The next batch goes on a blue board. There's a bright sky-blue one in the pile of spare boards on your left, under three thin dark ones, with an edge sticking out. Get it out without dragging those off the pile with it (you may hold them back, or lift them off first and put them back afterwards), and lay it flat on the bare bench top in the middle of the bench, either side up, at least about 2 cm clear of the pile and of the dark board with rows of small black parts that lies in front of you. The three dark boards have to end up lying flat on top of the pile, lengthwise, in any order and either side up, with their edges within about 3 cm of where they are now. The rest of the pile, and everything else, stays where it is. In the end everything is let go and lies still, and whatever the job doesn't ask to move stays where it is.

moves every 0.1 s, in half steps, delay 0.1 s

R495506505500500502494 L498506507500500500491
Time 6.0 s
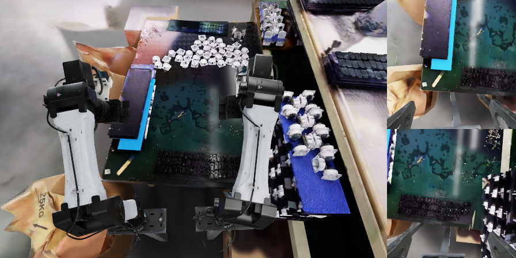C559 R533641350496590544600503503095 L434642348502590544600497501094

R490510509500500506494 L497510511500500500491
R475522523501500512489 L491526529500502500485
R464530536503502520493 L487538545502502500490
R448542553503502528489 L482548560502502501485
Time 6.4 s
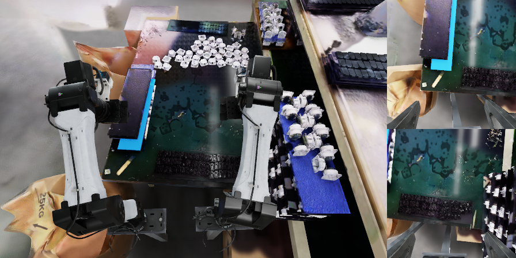C559 R532644350495590543600504503084 L434645349502590543600497501080

R439544561505502534493 L481550569504504501490
R441536561508502531500 L480540567507504502494
R440534563508502533493 L478540568509504502489
R436532566511502534493 L479540570511504501490
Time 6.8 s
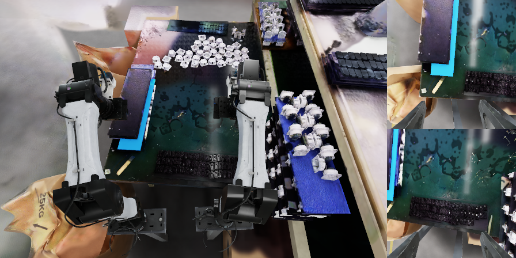C559 R525653356484590541599516502074 L432653357503591542600496501065

R431536569509502537500 L479544571509504502495
R444526556508502531500 L484532558509506502500
R445522558508502533493 L484532558509506502490
R441524561511502534493 L484534558509506502490
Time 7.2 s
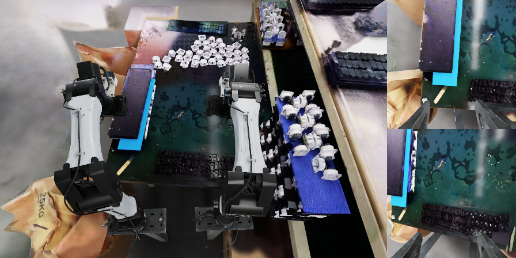C559 R517660364473587542596529500067 L429661366502590543600497500056

R432536563508502537500 L482542567508506500494
R441528552506500531500 L485538553506504499500
R442522556508502531493 L485538555506504499490
R439522559510502532493 L484536558506504500490
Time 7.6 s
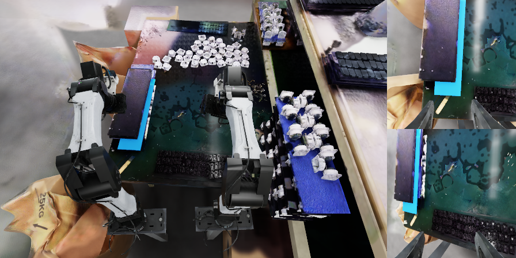C559 R510668371463583542591542499061 L427667374502590543600498499046

R432532563509500537500 L482544567506506500494
R443526552506500531500 L485534555506506500500
R444522554508500533493 L484526558510506499490
R439518559511500534493 L483522564513506501490
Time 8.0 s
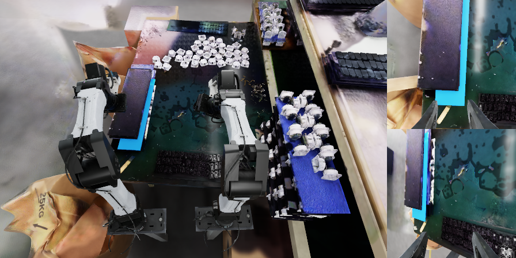C559 R503675377453577543585553497054 L425676380503591542600498498037

R430528564509500537500 L480528573513506501495
R441522550506498531500 L483522562510504499500
R441520552508500531493 L483522562510504499490
R440516557511500534493 L482520567510504499490
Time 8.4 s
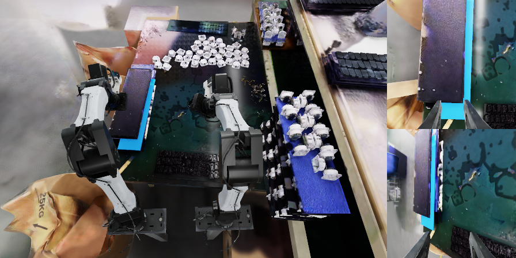C559 R496682384445571544577563496048 L422683388503591542600498497027

R431528561509498537500 L478528576513506501494
R442522548506498531500 L483524562510506499500
R442520548508498531493 L484526558508506500490
R439514553511498534493 L481524563510506499490
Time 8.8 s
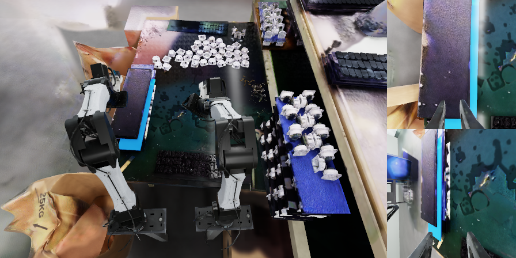C559 R489690391437563545568573495041 L420689396503590543600498496018

R431524559509498537500 L480528575511506501495
R443520544508498531500 L484526558508504500500
R444516546508498533493 L484530558508504500491
R441508552513498534493 L482530560508506500491
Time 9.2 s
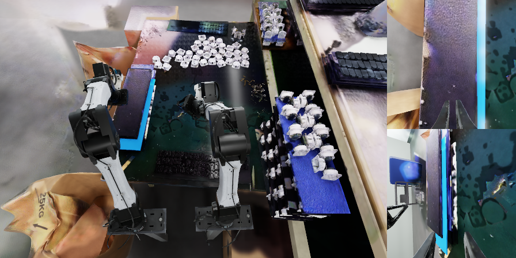C559 R481697398430554546558581493035 L418696404503590544600499496006

R433518561511498536500 L480534573510506499500
R443510550510496530500 L482528558508506500500
R440496557515496533492 L484530550506506499500
R440488563517498535492 L486528549506506499500
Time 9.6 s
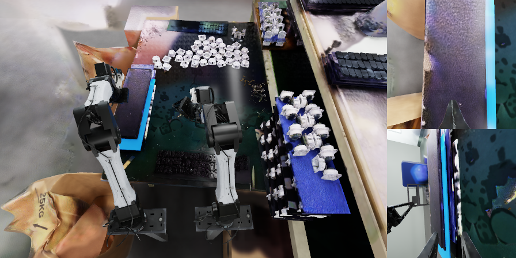C559 R474707403424546546548587491028 L415702412503589545600499494000

R433500569516498539500 L484532558508504500500
R442500548512496532500 L488530542506504499500
R441502544512496530500 L490532534
R438498549514498531500 L490530534504504499500
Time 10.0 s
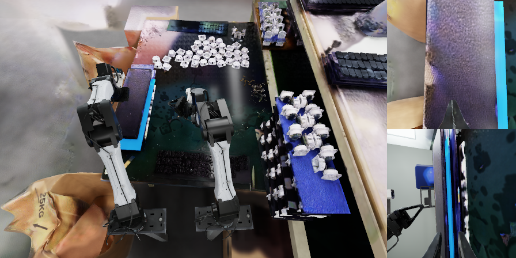C559 R467713411420535548535593491022 L413708418503589546600500494000

R434502556515498533500 L488530540506504499500
R431516545511498534500 L490536534506504499500
R434518533510498530500 L493536522504504499500
R443508527511498526500 L494530516504504499500
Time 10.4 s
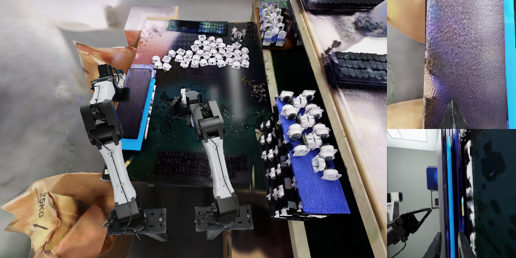C559 R458719418416523549522597493022 L412713422503588547600500493000

R450498521511500520500 L495524514506504499500
R459492517512502515500 L495522514506504499500
R464492513512502513500 L495522512506504499500
R470498510509502512500 L497528505
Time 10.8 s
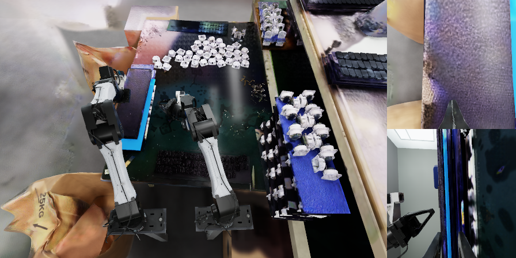C559 R451723420414515549514599494022 L412715423503588548600500493000

R475500506508502508500 L498532500
R478500504508502506500 L500534498
R480496501510500506500 L500534500
R478494502510500506500 L500532500
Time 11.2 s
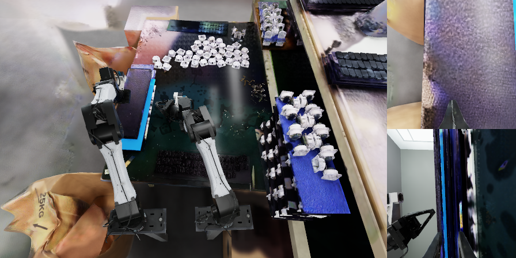C559 R448725420414513549512599494022 L412717424503587549600501493000

R480496501509500504500 L500530500
R479498499507500504500 L500530498
R484494502509500504500 L501526498
R486492503509500504500 L501524498
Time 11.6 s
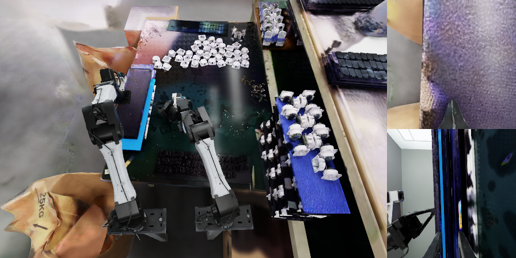C559 R446726420414513549511599494022 L411719424503587549600501493000

R491490504509500504500 L501522498
R491490504509500504500 L500520498
R491490504509500502500 L500520498
R491490504507500502500 L501520498
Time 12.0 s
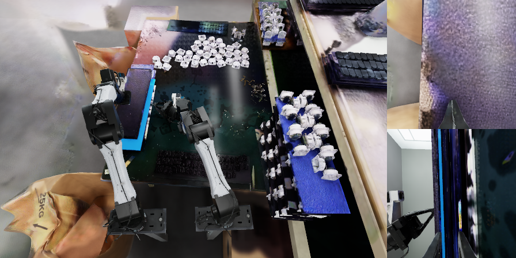C559 R446726420414512549511599495022 L411719424503587549600501493000

R492492502507500502500 L501518498
R494496501 L501518498
L503516495
L503516495
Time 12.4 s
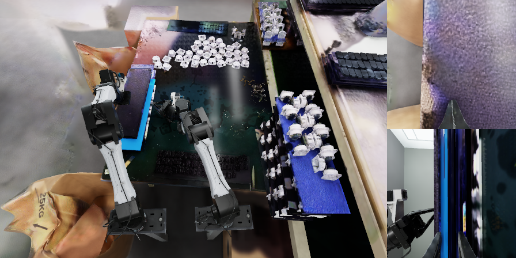C559 R445725420413510549510599498022 L411719424504586550600500492000

L502514493
L502514493
L502514493
L502514493
L502514493
L502514493
L502512493
L502512493
L502512493
L502512493
L502512493
R490496494 L502510493
R481494490 L502508493
R469492485 L502508493
R460492481 L502508493
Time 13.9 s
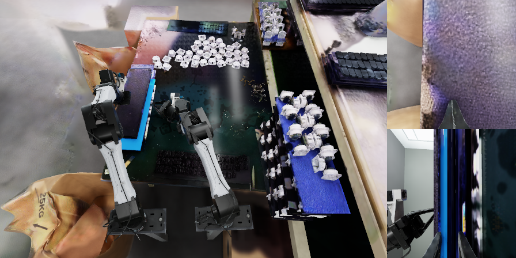C559 R444725420414510550510599498022 L411720424505586550600500491000

R463490483 L502508493
R471492485 L502508493
R483490492 L502508493
R491490496 L502508493
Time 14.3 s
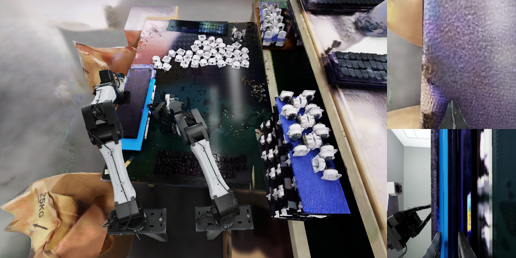C559 R438725417413510548510599498022 L411720424505586550600500491000

R497490497 L502508493
R497490497 L502508493
R499488496500502500478 L502508493
R499486496500500500478 L502508493
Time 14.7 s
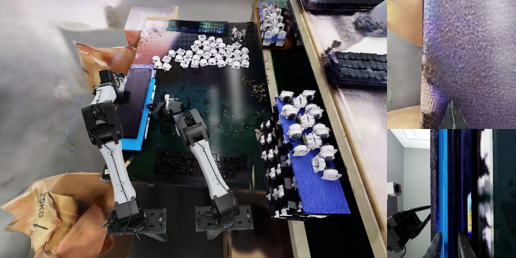C559 R437725417414509549510599498015 L411720424505586551600500491000

R499488494498500499493 L502508493
R499498494495500495500 L502508493
R500498494495500495500 L502508493
R499498494497500495500 L502508493
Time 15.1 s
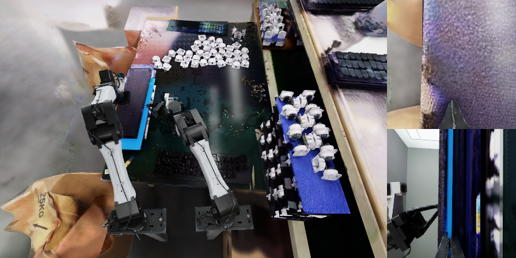C559 R437723418413507550508600500004 L411720424505586551600500491000

R505498495497500495497 L500508494
R509498494497498495497 L500508492
R525498492497496495497 L500508494
R539498490497494495497 L500508494
R554500486497492495497 L500508494
R571502486497490495497 L499510494
R585502486497490495497 L500510492
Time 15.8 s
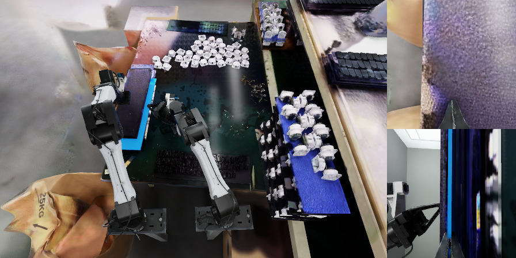C559 R439722417413507549508600499004 L411720424505586551600500491000

R596502488497492495497 L498510492
R601500492499496494497 L498510492
R606500493 L498510492
R614500495499498496497 L498510492
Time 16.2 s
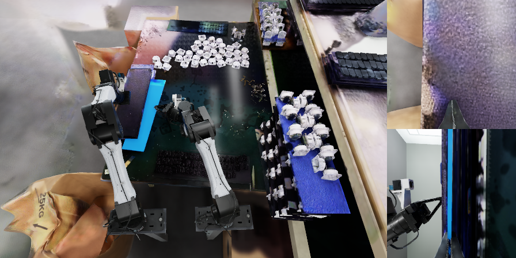C559 R449722414411508545508600498004 L411720425505586551600499491000

R615498497 L498510492
R599496501 L498510492
R592496503501504496497 L498510492
R582494504501506496497 L498508492
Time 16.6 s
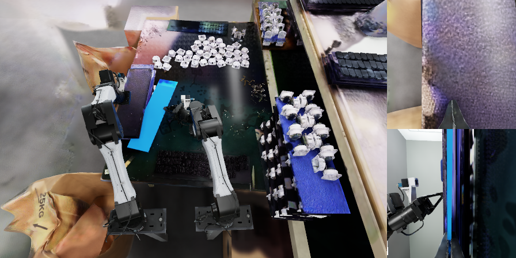C559 R460722412409507542507600498004 L412720425507586551600498490000

R582494506501506496497 L496508493494498501500
R581494508503508495497 L496508491495498503500
R575492510503508495497 L496508493
R567492510502508493497 L494506493
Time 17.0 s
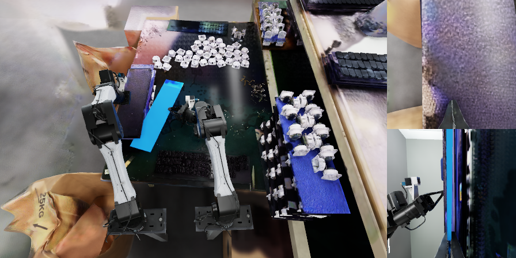C559 R466722411409507541507600497004 L412720425507586551600498490000

R565492512503510495497 L494506493
R568490514503510495497 L495506495
R569492513503510495497 L495506495
R572490515503510495497 L496506493
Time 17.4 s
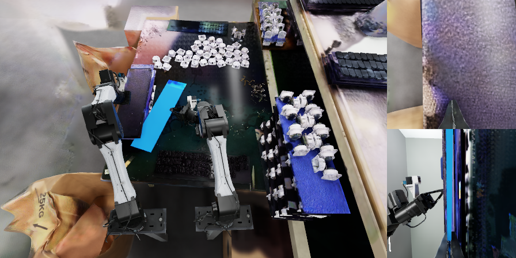C559 R468722411409507540507600497004 L412720425506586551600498490000

R564490515505512495497 L494506493
R556488517505512495497 L494506493
R550486516507512494497 L496506493
R546484517509510494497 L496506493
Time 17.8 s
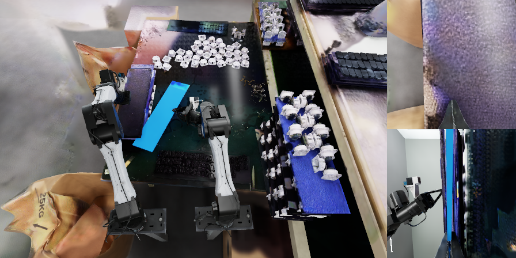C559 R471723410409508540506600495004 L412720425506586551600499490000

R546484517509510494497 L496506493
R546484517509510494497 L497506495
R541484516509510494497 L496506493
R533484516509510496497 L497506495
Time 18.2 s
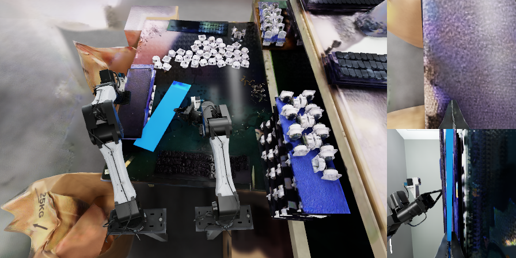C559 R473723410409509540507600495004 L412720425506586551600499491000

R524484514509508496497 L497506495
R495482503 L497504495
R464486489499490502497 L497504495
R456494482497488503497 L497504495
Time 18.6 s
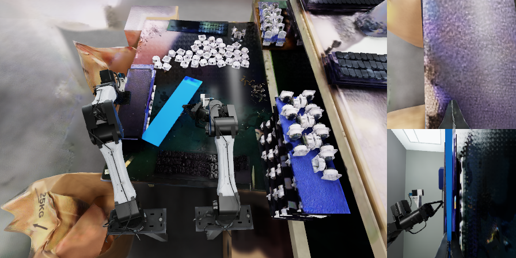C559 R482722415414509550510599499004 L412720425506586550600499491000

R471502485495492503497 L497504495
R491504490495496503497 L497504495
R505504497495498503497 L497504495
R505502497 L497504495
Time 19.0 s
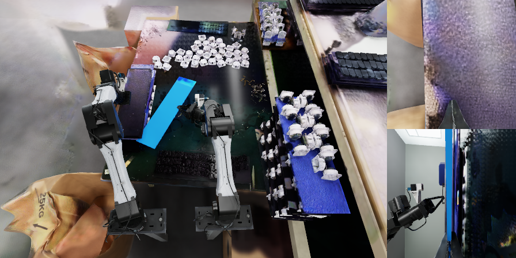C559 R477721413412509546510599499004 L412720425506586550600499491000

R503502497 L497504495
L497504495
L497504495
L497504495
L497504495
L497504495
L497504495
L497504495
L497504495
L497504495
R505502497 L495504495
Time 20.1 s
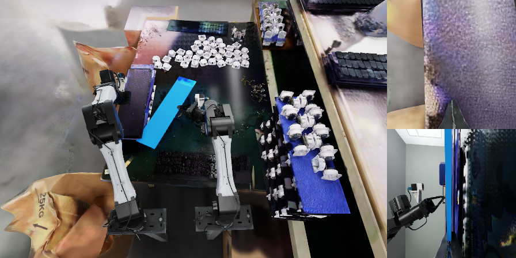C559 R477721413412509546510600500004 L412720425506586550600499491000

R512502497 L493504496
R528502497 L493504496
R541504498 L491506496
R537504499 L493506496
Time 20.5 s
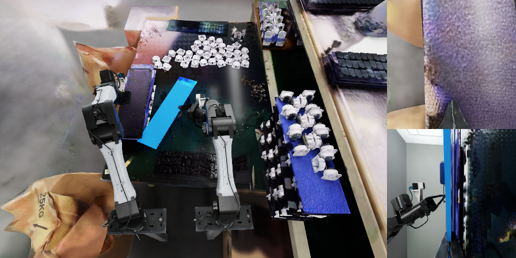C559 R479720413411508544509600499004 L412720425505586550600499491000

R536504503 L493506496
R530506505 L492506494
R527506510501506496497 L493506496
R522506513505508495497 L493506496
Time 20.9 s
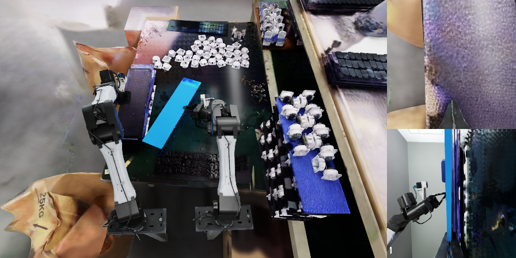C559 R485720412410507542506600497004 L411720425505586550600500490000

R519506516504508493497 L493506496
R512506515506508492497 L493506496
R515506519506508492497 L493506496
R516504521508508492497 L493506496
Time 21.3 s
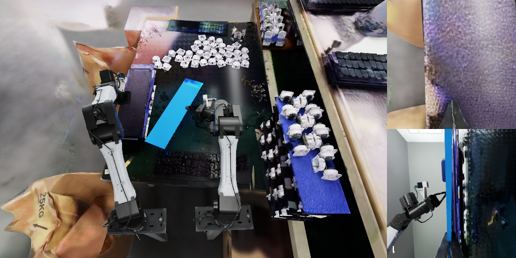C559 R487720412409507541505600495004 L411720425505586550600500490000

R518502522508508492497 L492506494
R514504521508510492497 L493506496
R509506518510510491497 L493506496
R504506517510510491497 L493506496
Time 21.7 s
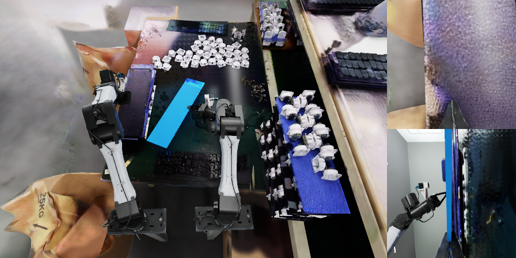C559 R490720412409507541505600494004 L411720425505586550600500490000

R503506518510510491497 L493504496
R503506518510510491497 L493504496
R503506518510510491497 L493506496
R503504518510510491497 L493506496
R502504516508508492497 L493504496
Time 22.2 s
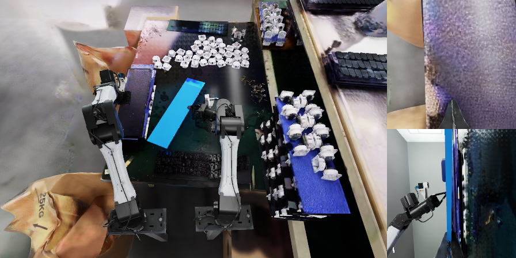C559 R490720412409507542506600495004 L411720425505586550600500490000

R503502512507506494497 L493506496
R502500508503504497497 L493506496
R501498504 L493504496
L493506496
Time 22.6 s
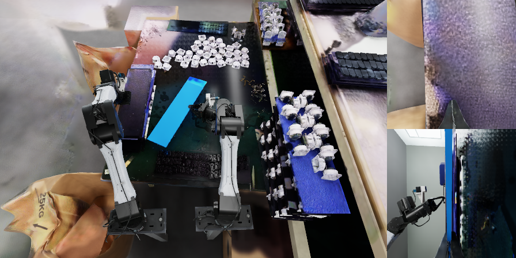C559 R491721414412509546509600498004 L411720425505586550600500490000

R500496500 L493506496
R500496500 L493504496
R500496500 L493504496
R498496499 L493506496
R498496499 L493506496
L493504496
L493506496
L493506496
R503500505498498499497 L493498496
R509502512497498495497 L493492496
R520506530490496486497 L492474492
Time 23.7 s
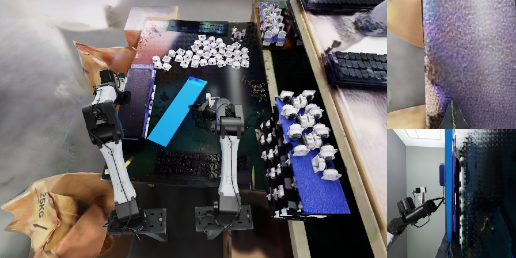C559 R491721415412510546509600497004 L411720425505586550600500490000

R529510542489492480497 L493456487
R540512552483492475497 L491436473
R548516552480492472497 L490416459
R540530533477490473497 L490398447
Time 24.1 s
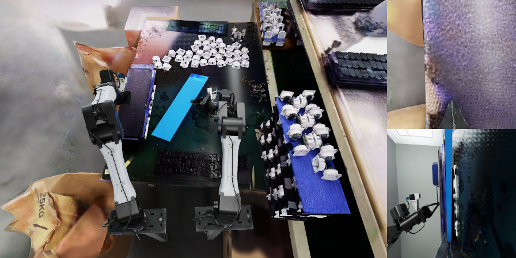C559 R495721424412519544519598495004 L411720423505587549600500491000

R528548513474490478497 L490384453
R516572492471492483497 L492376475514500498500
R510598473468496490497 L494366500523502500500
R504602466469498493497 L494356518532504502500
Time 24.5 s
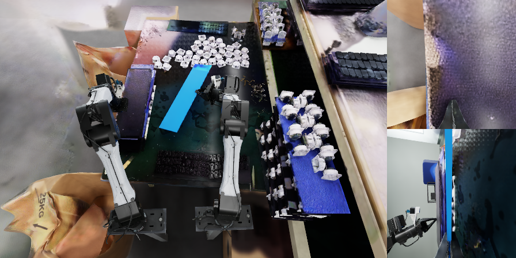C559 R500716433414529541529595495004 L410720409505593535600497493000

R503582470479498497497 L494358534536504503500
R503556481487498497497 L494360547538504505500
R503540487491498498497 L494368555538504505500
R504536491494500500497 L494368549538504503500
